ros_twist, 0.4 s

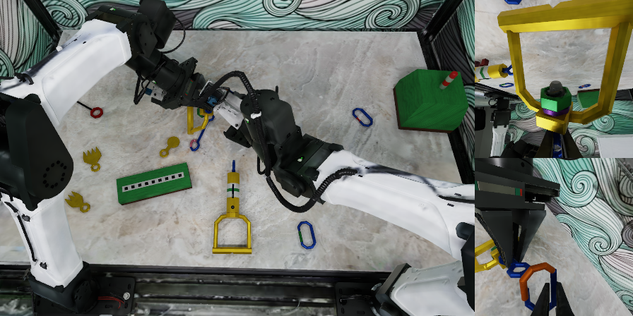R 366 0 193, 84 39 -38, 54 -60 59, 6. L 377 61 152, -12 -68 -72, 97 -24 7, 8. Camera -2 -18 698, 42 3 -91, 2 -100 -2

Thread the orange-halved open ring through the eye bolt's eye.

right_twist: {linear: {x: 0.000, y: 0.000, z: -0.001}, angular: {x: 0.00, y: 0.00, z: 0.00}}
right_gripper: {position: 0.000}
left_twist: {linear: {x: -0.007, y: -0.009, z: 0.006}, angular: {x: 0.00, y: 0.00, z: 0.00}}
left_gripper: {position: 0.000}
